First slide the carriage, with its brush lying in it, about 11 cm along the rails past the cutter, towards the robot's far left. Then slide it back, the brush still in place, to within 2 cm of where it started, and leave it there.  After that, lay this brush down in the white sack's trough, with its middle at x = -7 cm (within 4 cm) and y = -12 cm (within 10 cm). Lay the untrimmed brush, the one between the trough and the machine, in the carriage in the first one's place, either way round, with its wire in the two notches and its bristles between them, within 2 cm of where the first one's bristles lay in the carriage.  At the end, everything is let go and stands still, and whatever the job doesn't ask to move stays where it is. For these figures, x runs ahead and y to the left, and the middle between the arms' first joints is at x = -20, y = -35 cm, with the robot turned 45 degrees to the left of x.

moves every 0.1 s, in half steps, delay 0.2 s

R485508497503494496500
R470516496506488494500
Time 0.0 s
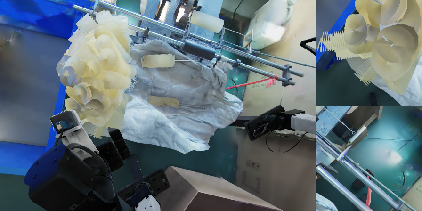C578 R649616314480590539590502543095 L487615241483590540591498542095

R445528491512480489494
R432530489518476488494
R439520493521480488500
R440518499524482489500
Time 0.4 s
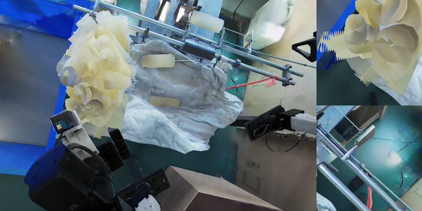C578 R643620313480590538586498552091 L487615241483590540591498542095

R438520504525482488500
R442522502523482487500
R440520503524482489492
R437520505525482488492
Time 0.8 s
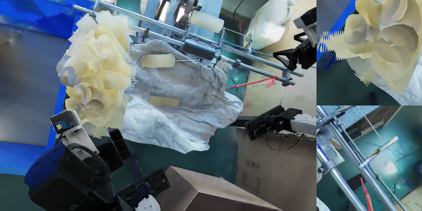C578 R631626310480589541576488564089 L487615241483590540591498542095

R440520503522482490500
R436522503524482489500
R432528505523480487500
R434530504520480487500
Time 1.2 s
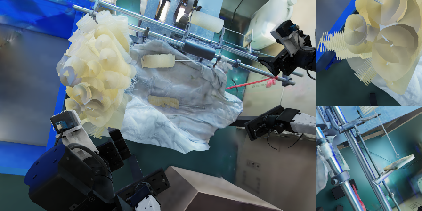C578 R621630308479586547565477572082 L487615241483590540591498542095

R432532505522478486492
R430530506524478485492
R436526503523478487500
R431528504523476487500
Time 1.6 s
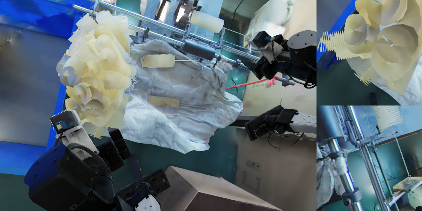C578 R609636307478583551553467578076 L487615241483590540591498542095

R433528503523476487500
R432528501522476486500
R439526502520478487493
R452520504519482489493
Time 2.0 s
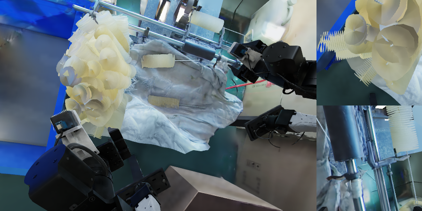C578 R598641305476580554539457581074 L487615241483590540591498542095

R462514505516486491500
R468512504514490492500
R472510504512492493500
R477508504511492494500
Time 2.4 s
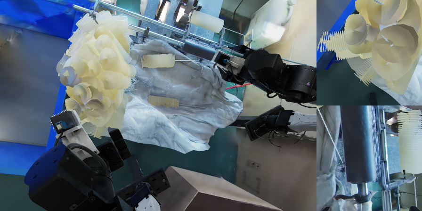C578 R591645305475578557529450581068 L487615241483590540591498542095

R486502503507494496500
R486502503507496496500
R485506501507496496500
R479508500507494496500
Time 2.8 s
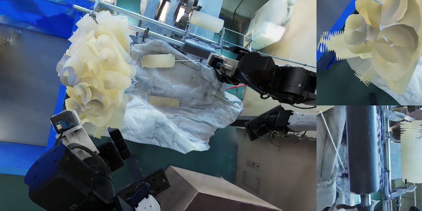C578 R588646305474577559524447581068 L487615241483590540591498542095

R482506501507494496500
R488502502507496496500
R492500502505498497500
R495500503
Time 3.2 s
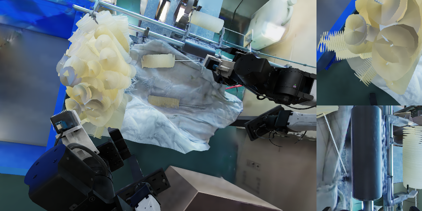C578 R585648304473576559521445581068 L487615241483590540591498542095

R495500503
R496500502
R496498502
R498496501
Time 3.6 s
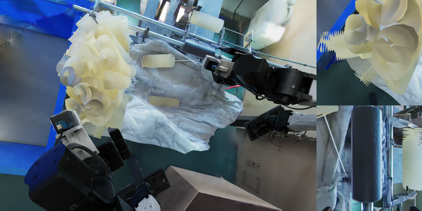C578 R585648304474576560520444580068 L487615241483590540591498542095

hold
hold
hold
hold
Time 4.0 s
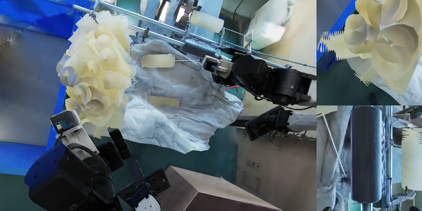C578 R585648304474575560520443580068 L487615241483590540591498542095

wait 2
R488510511
R479522521
R466542534500500500495
R458554544499500503495
R459548545
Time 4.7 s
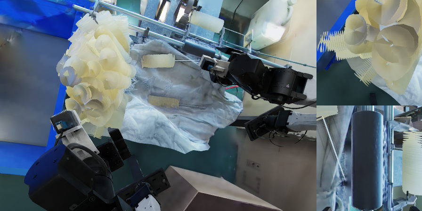C578 R583650306474575560519443580067 L487615241483590540591498542095

R461538545501500506500
R460528540499500507500
R467522536500500509500
R478522530499500507500
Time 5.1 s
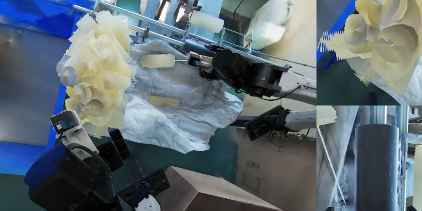C578 R577659311476576560518442580063 L487615241483590540591498542095

R488522525
R491520521
R495514516
R497508511
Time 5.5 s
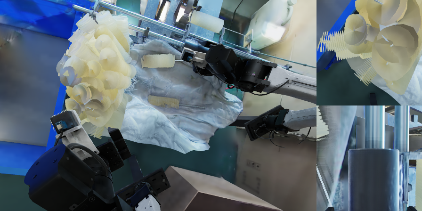C578 R573663315475575561520442579063 L487615241483590540591498542095

R499504507497498504495
R500504504496498502495
R502504504496500502490
R503504505496500502490
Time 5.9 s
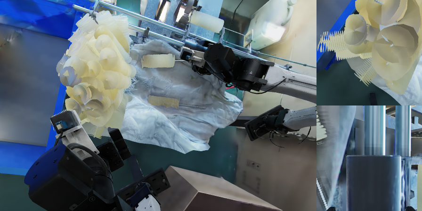C578 R573664317474575561520442579060 L487615241483590540591498542095

R503504505498500501490
R501504502498500501490
R502504499497500499490
R502502499499500498490
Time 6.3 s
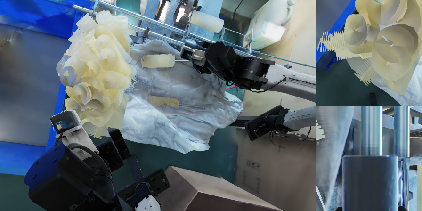C578 R573664317473575561520443580046 L487615241483590540591498542095

R502502499499500498495
R502502499499500498495
R488502502500500500495
R474502507500500500505
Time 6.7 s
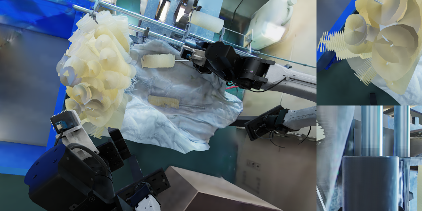C578 R573664317473575560520443580044 L487615241483590540591498542095

R448504513
R428504519
R442504516
R441504517
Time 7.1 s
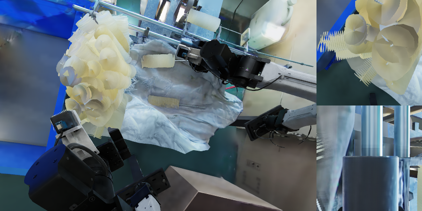C578 R568664319473575560520443580044 L487615241483590540591498542095

R438504516
R448504513
R449504515
R450506514
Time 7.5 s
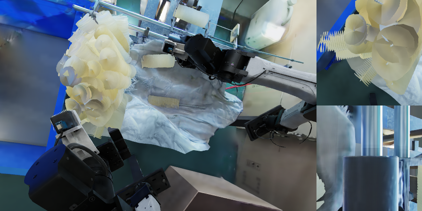C578 R556664322472575560520443580044 L487615241483590540591498542095

R452506513
R466504509
R488506502
R498504501
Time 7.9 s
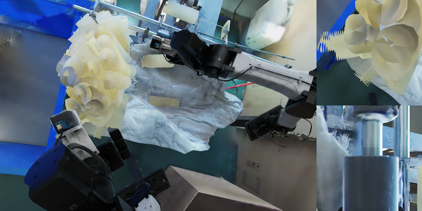C578 R547664324472575560520443580044 L487615241483590540591498542095

R504504498
R504504498
R518504495
R529504491
R559504483
R587504475
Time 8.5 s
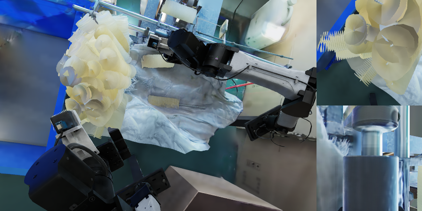C578 R546664325472574560520443580044 L487615241483590540591498542095

R579504477497504495500
R577502478497504495500
R574504477497504495500
R579504477497504495500
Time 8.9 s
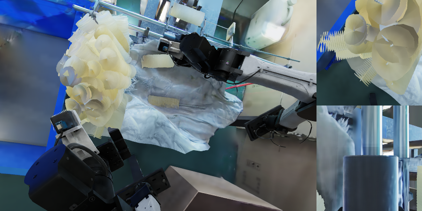C578 R554664322471574561520442579044 L487615241483590540591498542095

R574504477497504495500
R565502480497504495500
R557504483497504495500
R551504485497504495500
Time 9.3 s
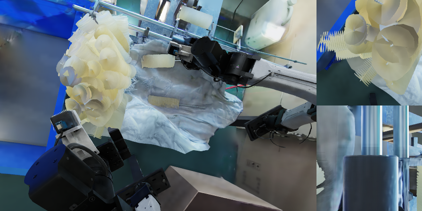C578 R562664320471574561520442579044 L487615241483590540591498542095

R547504486497504495500
R545504487497504495500
R545504487497504495500
R545504487497504495500
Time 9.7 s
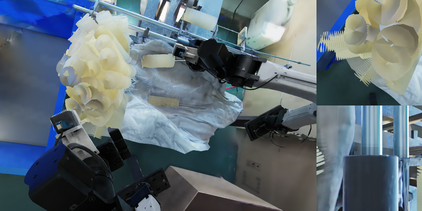C578 R566664319471574561520442579044 L487615241483590540591498542095

R545504487497504495500
R539504488497504495500
R533502489497504495500
R529504491497504495500
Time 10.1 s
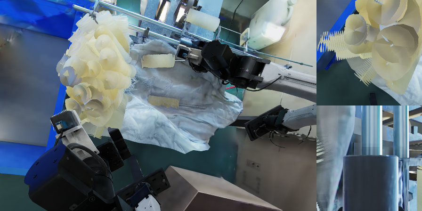C578 R569664318471574561520442579044 L487615241483590540591498542095

R529504491497504495500
R529504491497504495500
R529504491497504495500
R526504493497504495500
R519504494497504495500
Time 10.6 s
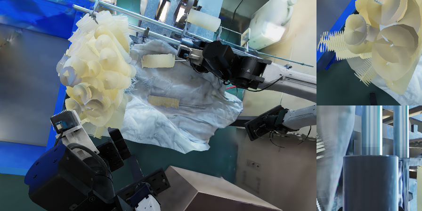C578 R570664318471574561520442579044 L487615241483590540591498542095

R513502495
R510502497
R505502497
R504502498
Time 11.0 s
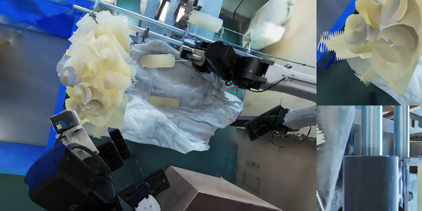C578 R572664318472574561520443580044 L487615241483590540591498542095

hold
R500500500500500500519
R500500500500500500519
R495496503501498502512
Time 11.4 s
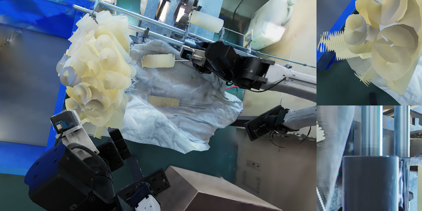C578 R573664317474575560520443580047 L487615241483590540591498542095

R481486506504496507500
R477484508505496509500
R477484508505496509500
R480466504499496510500
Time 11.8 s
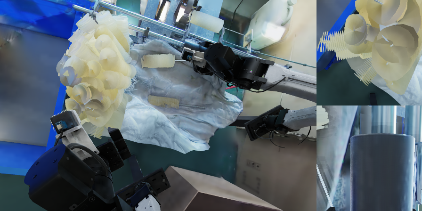C578 R576666316477578559519444581062 L487615241483590540591498542095

R482450501491496509500
R487422501475496512500
R498404501461498512500
R520426523454500512500
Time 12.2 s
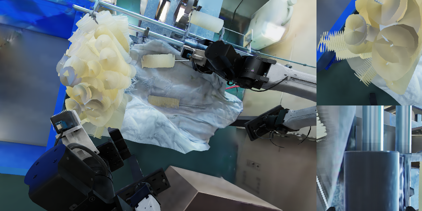C578 R573662317474577558520446581062 L487615241483590540591498542095

R535454547454500512500
R541500537456498504500
R537530534454492500500
R526548536453488498500
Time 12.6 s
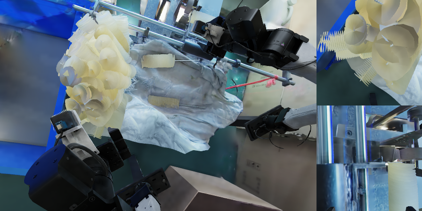C578 R574646326466581548529461587062 L487615241483590540591498542095

R523548542453486501500
R528546551452488504500
R531542552449488507500
R523540533453486505500
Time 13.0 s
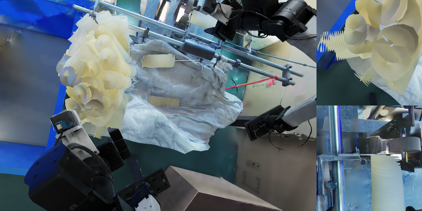C578 R580648337464587533530477593062 L487615241483590540591498542095

R514560508461486503500
R507574484470486500500
R502578474477488499500
R497572481481490499500
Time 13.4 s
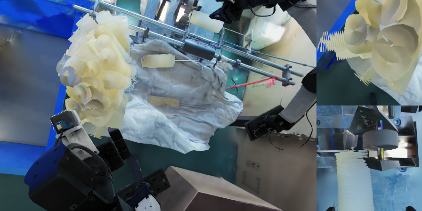C578 R585650349461590521531492595062 L487615241483590540591498542095

R494564489487492501500
R492560490489492501500
R493560488489492501500
R495554487489494501500
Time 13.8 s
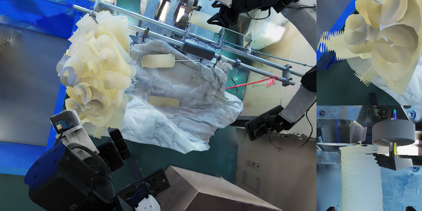C578 R585657348460591516529496596062 L487615241483590540591498542095

R494548489489494501500
R494546489491494500500
R494546489491494500500
R498548488488496500500
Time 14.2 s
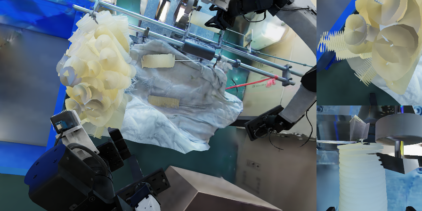C578 R585660347460591515528496596062 L487615241483590540591498542095

R498542488488496500500
R498538488488496500500
R498538488488496500500
R499538485488496500500
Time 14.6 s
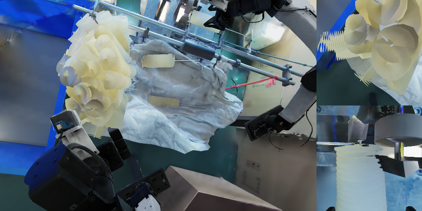C578 R585662348460590515528496596062 L487615241483590540591498542095

R499534487490496499500
R501522490493496499500
R500508496
hold
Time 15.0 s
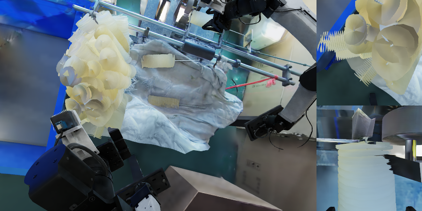C578 R584666346460591511527500596062 L487615241483590540591498542095

hold
hold
hold
hold
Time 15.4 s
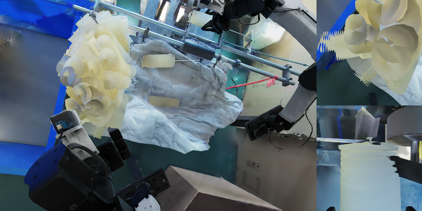C578 R584667346459591510525501597062 L487615241483590540591498542095

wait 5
R500496500500500500460
R500496500500500500460
R500496500500500500460
R502496504502502499472
R502496504502502499472
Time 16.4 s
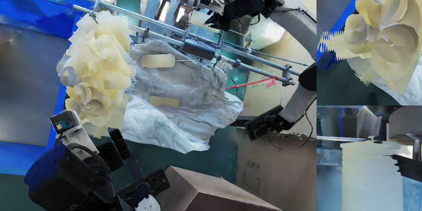C578 R584667346459591509525502597028 L487615241483590540591498542095

R502496504502502499472
R504478503
R505460502
R504430495
R501404490
R491414459
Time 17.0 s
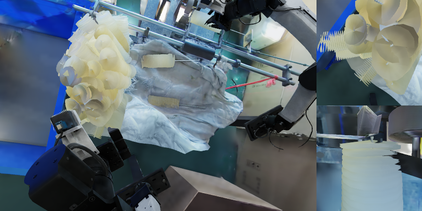C578 R585665345460591509526502597028 L487615241483590540591498542095

R484434429
R479452409
R475462422
R473468430
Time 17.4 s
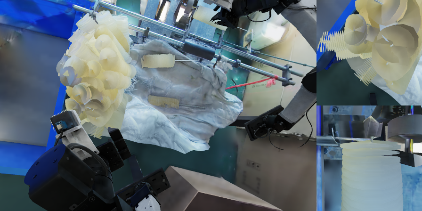C578 R585656341461591510526501597028 L487615241483590540591498542095

R476474431
R474476420
R473470439506504506490
R466464439507504508490
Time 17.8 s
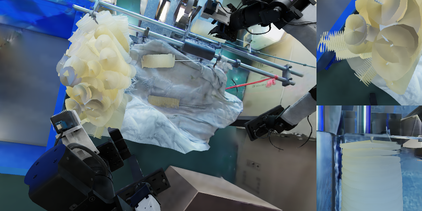C578 R582654328463592507525502597028 L487615241483590540591498542095

R466468439507504508490
R467474424506506506490
R471474439506504506490
R469478439504504507490
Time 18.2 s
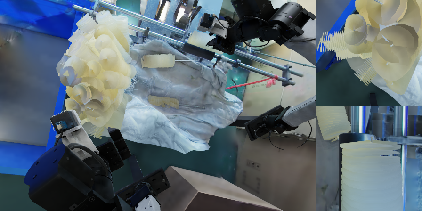C578 R578652317463592508524502597028 L487615241483590540591498542095

R467484440505506509490
R465492428504506507490
R467488440504506507490
R461488442502506504490
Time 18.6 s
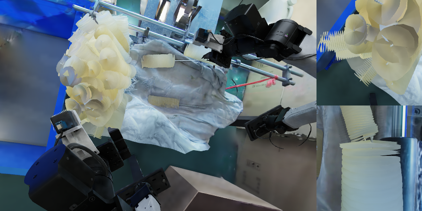C578 R574653306463593507524502597028 L487615241483590540591498542095

R462496443499508498490
R462506434495508491490
R467506445493506492490
R466522446491506489490
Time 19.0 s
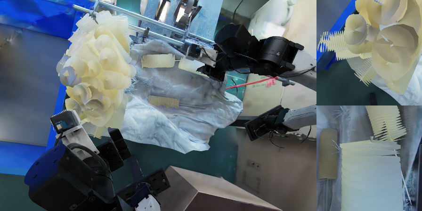C578 R569653295465593507524502597028 L487615241483590540591498542095

R468536447490508485490
R461542437488508482490
R467534445491506487490
R470538446490504485490
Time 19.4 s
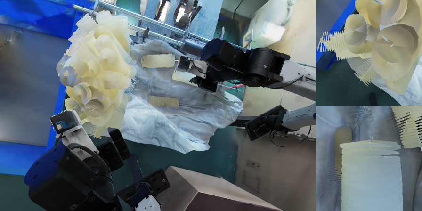C578 R564657287470595503525505597028 L487615241483590540591498542095

R472542449489506483490
R464552442488506482490
R472546449489504483490
R483556452491504487490
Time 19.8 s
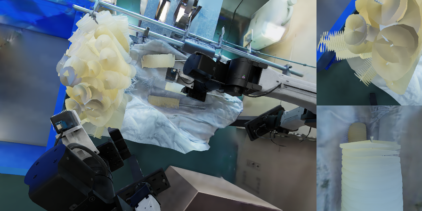C578 R559663279478597498526508596028 L487615241483590540591498542095

R484562463493504492490
R480576463495504496490
R482570467495502496490
R487582473
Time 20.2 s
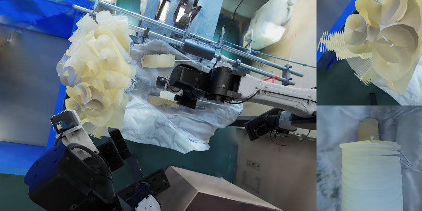C578 R556671273484599495527509596028 L487615241483590540591498542095

R489584483
R491590489
R490572490
R488566491
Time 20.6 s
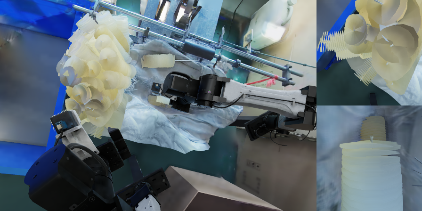C578 R555682270486599494527509596028 L487615241483590540591498542095

R486556492
R490552490
R494554489
R496550489
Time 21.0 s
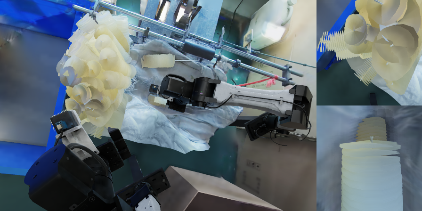C578 R555691270486599494528509596028 L487615241483590540591498542095

R496544489
R499538489
R499536489
R500536488
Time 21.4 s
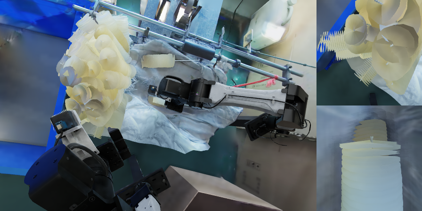C578 R554696270485599494528510596028 L487615241483590540591498542095

R500536488
R502536487
R502530487
R504524486
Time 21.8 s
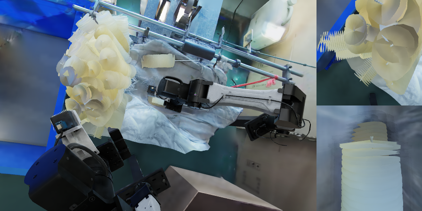C578 R554699271484599495528510596028 L487615241483590540591498542095

R505520488
R505520488
R505520488
R505518488
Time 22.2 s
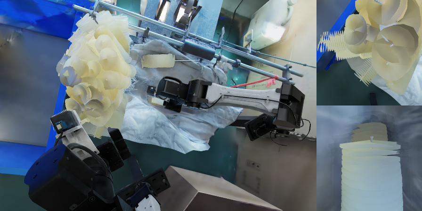C578 R554700271484599495528510596028 L487615241483590540591498542095

R505518488
R503512489
R501504493
hold
